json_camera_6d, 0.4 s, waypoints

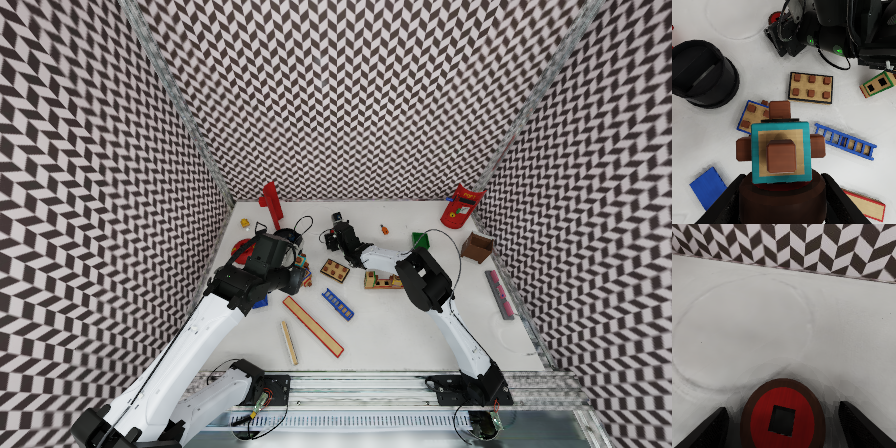R 0 39 975, -29 -30 91, 94 -28 21, 79. L -117 137 655, 26 10 96, 92 29 -28, 52. Camera 797, -1 -63 -78
{"right": {"position": [0.000, 0.039, 0.975], "rotation": [-0.185, -0.913, -0.364, 0.938, -0.275, 0.213], "gripper": 0.079}, "left": {"position": [-0.117, 0.137, 0.655], "rotation": [0.307, -0.952, 0.019, 0.916, 0.290, -0.276], "gripper": 0.052}}

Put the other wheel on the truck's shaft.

{"right": {"position": [0.001, 0.038, 0.974], "rotation": [-0.190, -0.911, -0.366, 0.934, -0.282, 0.218], "gripper": 0.019}, "left": {"position": [-0.117, 0.137, 0.655], "rotation": [0.319, -0.947, 0.022, 0.912, 0.300, -0.281], "gripper": 0.011}}
